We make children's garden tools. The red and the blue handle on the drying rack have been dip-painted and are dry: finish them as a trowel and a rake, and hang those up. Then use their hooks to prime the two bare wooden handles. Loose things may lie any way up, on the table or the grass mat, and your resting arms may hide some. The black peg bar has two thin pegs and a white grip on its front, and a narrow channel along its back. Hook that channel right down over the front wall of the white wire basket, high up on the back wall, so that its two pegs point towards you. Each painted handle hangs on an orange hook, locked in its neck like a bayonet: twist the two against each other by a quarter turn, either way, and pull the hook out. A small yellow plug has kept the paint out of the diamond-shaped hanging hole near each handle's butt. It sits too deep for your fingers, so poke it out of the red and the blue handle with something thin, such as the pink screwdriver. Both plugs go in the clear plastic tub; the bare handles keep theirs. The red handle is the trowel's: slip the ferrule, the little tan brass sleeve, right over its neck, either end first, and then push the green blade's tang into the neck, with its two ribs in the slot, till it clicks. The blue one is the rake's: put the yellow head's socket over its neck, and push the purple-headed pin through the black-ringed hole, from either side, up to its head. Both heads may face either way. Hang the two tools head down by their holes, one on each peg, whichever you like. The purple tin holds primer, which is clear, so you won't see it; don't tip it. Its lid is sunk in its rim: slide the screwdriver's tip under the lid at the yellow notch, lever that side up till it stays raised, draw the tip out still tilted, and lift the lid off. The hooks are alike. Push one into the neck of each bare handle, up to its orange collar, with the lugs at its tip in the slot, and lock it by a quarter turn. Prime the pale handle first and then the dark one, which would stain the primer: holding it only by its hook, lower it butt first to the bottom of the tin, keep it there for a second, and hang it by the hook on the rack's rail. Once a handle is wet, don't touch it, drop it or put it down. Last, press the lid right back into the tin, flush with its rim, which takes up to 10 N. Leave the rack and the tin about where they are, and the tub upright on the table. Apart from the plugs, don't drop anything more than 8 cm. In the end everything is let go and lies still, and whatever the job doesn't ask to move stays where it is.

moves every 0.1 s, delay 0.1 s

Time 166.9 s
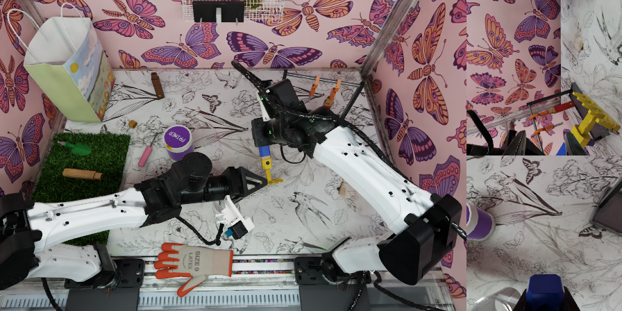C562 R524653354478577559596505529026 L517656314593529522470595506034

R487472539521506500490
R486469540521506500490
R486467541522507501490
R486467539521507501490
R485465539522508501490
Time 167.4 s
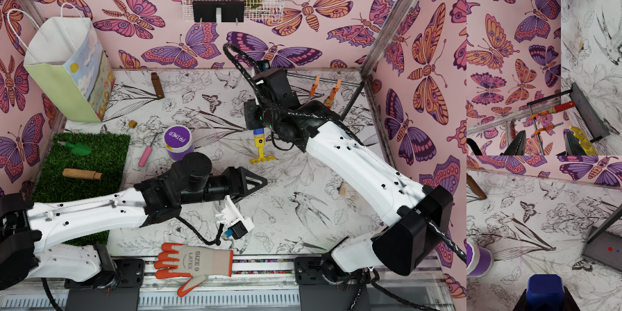C562 R520643365483562576597498524026 L517656314593528522470595506034

R485463539522508502490
R486464537522508502490
R487462537522509502490
R487460537523510503490
R487462535521509503490
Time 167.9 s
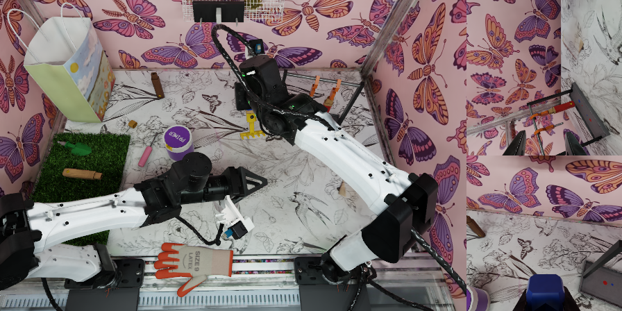C562 R515632376489544589599494515026 L517656314593528522470595506034

R486461535522509503490
R486461534522510503490
R488467528519508503490
R488472526517507503490
R490475524515507503490
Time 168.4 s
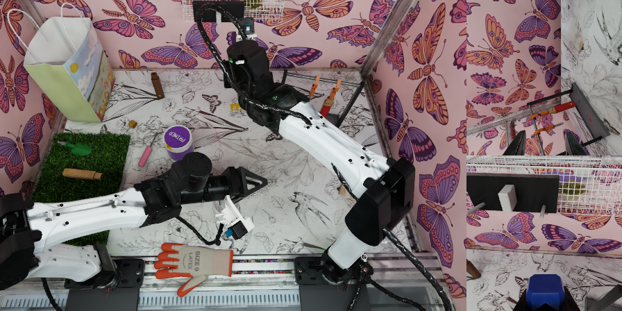C562 R510622386495525597600493506026 L517656314593528522470595506034

R491478522513506503490
R493487521510504503490
R496493519507503502490
R497496519506503502490
R498498518505503502490
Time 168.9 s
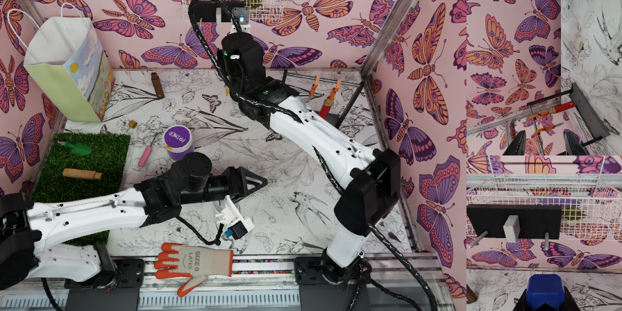C562 R508618391498517599600494503026 L517656314593528522470595506034

R499499517504502502490
R501499515503503502490
R501498516503503502490
R500500516503502502490
R500502516503502501490
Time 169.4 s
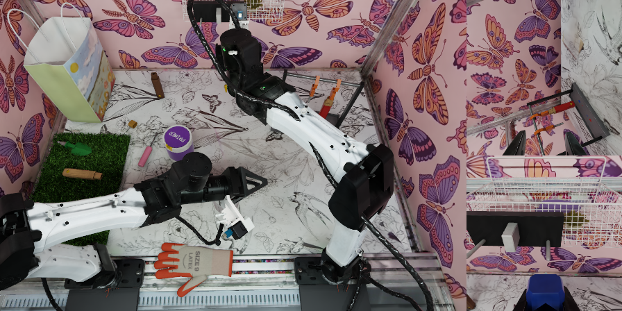C562 R507617395499515599600495502026 L517656314593528522470595506034

R500504513502502501490
R499502511503501501490
R498500509503501501490
R498499508503501502490
R499500508503501502490
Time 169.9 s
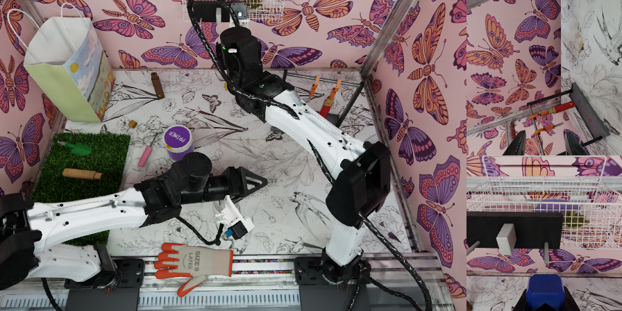C562 R508619396500516599600494501026 L517656314593528522470595506034

R499500508503501502490
R499500507
R499500505
R500499502
R501497500
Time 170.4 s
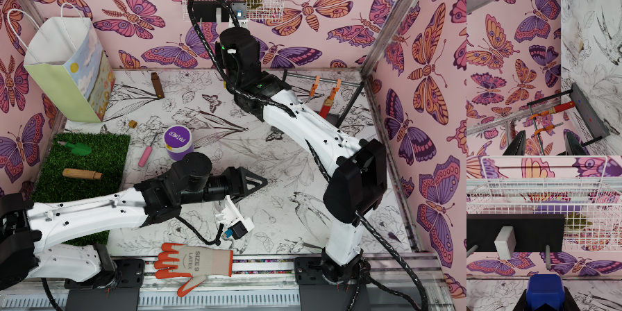C562 R507619398500514599600495500026 L517656314593528522470595506034

R501497500
hold
hold
hold
hold
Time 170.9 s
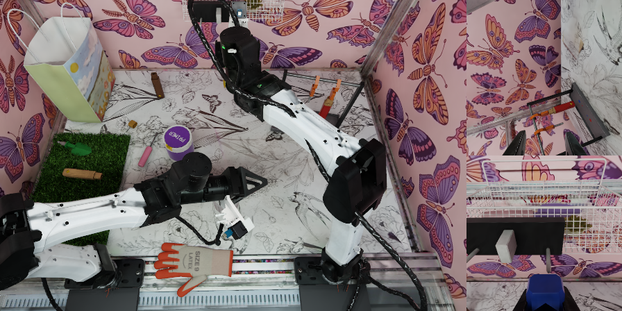C562 R507618398500513599600496500026 L517656314593528522470595506034

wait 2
R501501502
R501501505
R501501507
R500504509
R499508509499500499490
R498510508
R497509506
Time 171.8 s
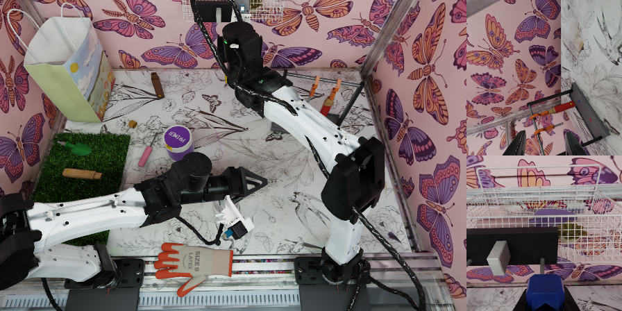C562 R509617401502512599600496498026 L517656314593528522470595506034

R497506503
R496504502
R496503501
R496503501
R496503501
R496504501
R497503501
R498502500
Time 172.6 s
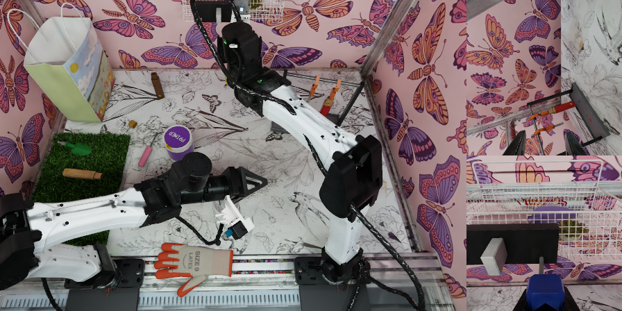C562 R509619402502513599600495498026 L517656314593528522470595506034

hold
hold
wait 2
R499501502
R499501505
R499502508
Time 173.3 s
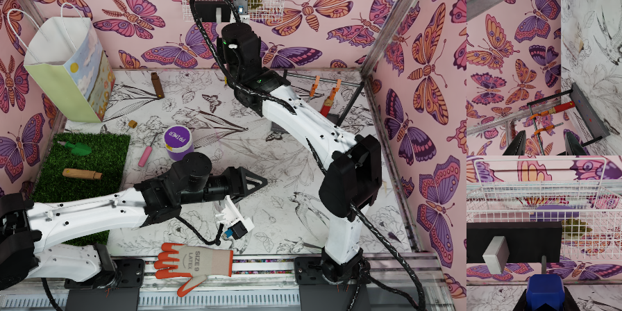C562 R508619402501513599600495499026 L517656314593528522470595506034

R499502509501499500490
R500501507
R500499504
R500498502
hold
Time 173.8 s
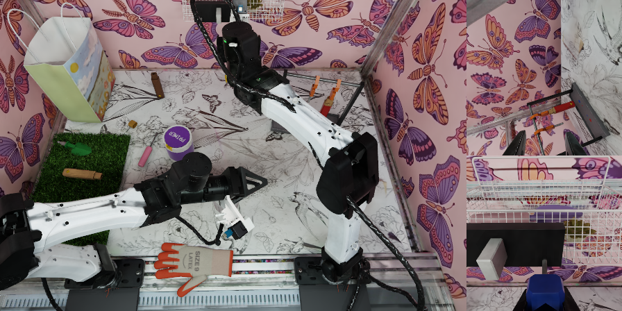C562 R508620404501512599600495500026 L517656314593528522470595506034

hold
hold
hold
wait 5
R500501505
R499502509
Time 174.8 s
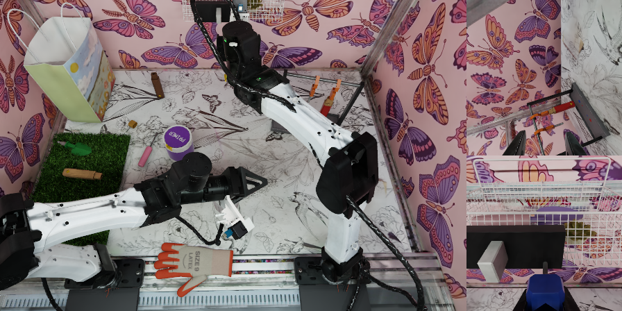C562 R508620405501512599600495500026 L517656314593528522470595506034

R499503509
R499504509501500500490
R499503507
R499501508
R500500507
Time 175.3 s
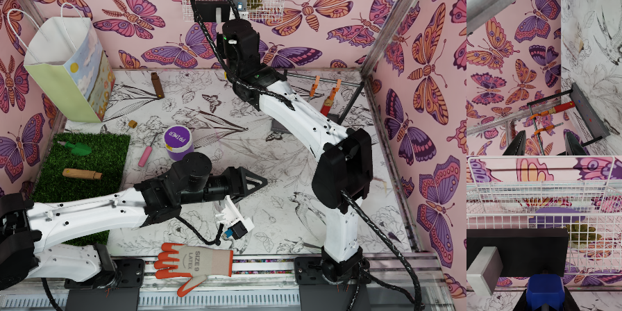C562 R508621409501511599600495500026 L517656314593528522470595506034

R500499507504500500490
R499501507505500500490
R499501506505500500490
R499504504
R500506502
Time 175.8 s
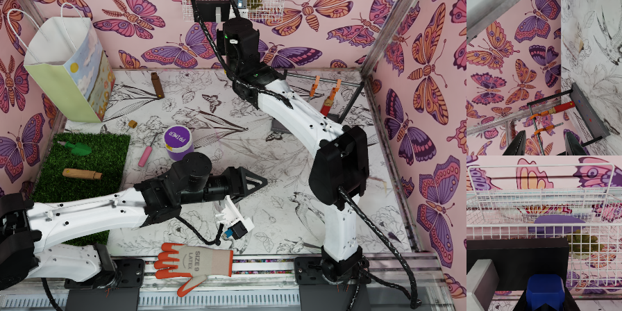C562 R508620411501506600600496499026 L517656314593528522470595506034

R500506500
R500507500
R500509500
R500508499
R500506499
